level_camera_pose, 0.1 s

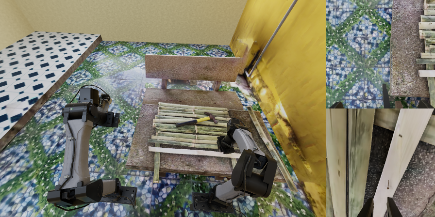R 376 789 322, 2 100 2, 14 2 -99, 19. L -262 554 373, 3 89 46, 100 -1 -6, 92. Camera 859, 1 77 64, 100 -2 0
R594697330502600502514502401019 L434639343503589546600499494092

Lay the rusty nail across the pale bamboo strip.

R593699329500600499511499401018
